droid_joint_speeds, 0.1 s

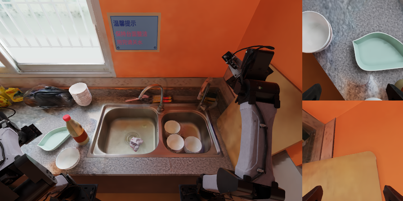R joints -13 77 110 -54 24 -55, 331 -452 486, 74 -58 -34, -3 -54 84, 83. L joints 50 69 61 -52 0 -4, 187 542 191, 30 39 -87, 81 -59 2, 90. Camera -124 -66 818, 68 0 -73, 0 -100 0

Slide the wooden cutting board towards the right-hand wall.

[0.14, -0.04, 0.00, -0.06, 0.13, 0.06, 0.02, 0.00, 0.00, 0.00, 0.00, 0.00, 0.00, 0.02]
